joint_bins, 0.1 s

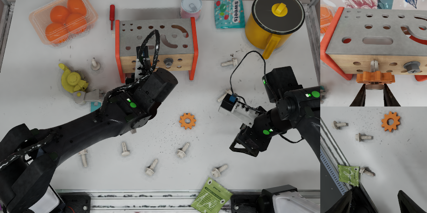R joints 10 72 59 -78 -23 -43, 175 -208 150, -10 39 -91, 79 -53 -31, 69. L joints -48 100 65 -13 -39 -37, 371 46 138, 80 3 -60, 5 -100 2, 25. Camera 12 10 876, 33 -1 -94, 0 -100 1

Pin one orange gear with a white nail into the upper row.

128 128 128 128 128 128 192 128 128 128 129 128 128 0
